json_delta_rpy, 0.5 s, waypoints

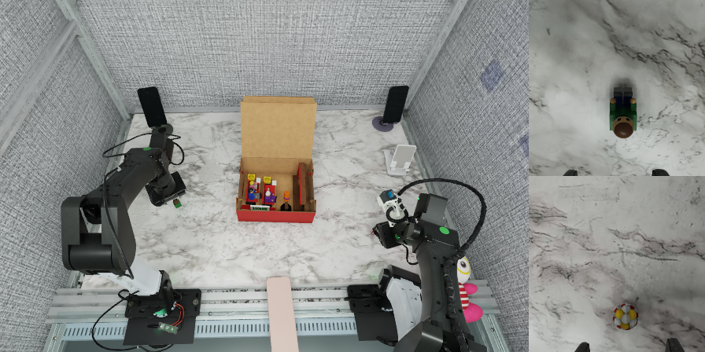R 178 -323 70, 49 12 -87, 25 -97 0, 41. L 293 310 73, 11 6 -99, 49 -87 0, 42. Camera -144 30 856, 55 -1 -84, -2 -100 0

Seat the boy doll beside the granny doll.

{"right": {"grip": 0.42}, "left": {"position": {"x": 9.5, "y": -0.2, "z": -6.8}, "rotation": {"roll": 1.2, "pitch": -1.8, "yaw": 0.8}, "grip": 0.44}}
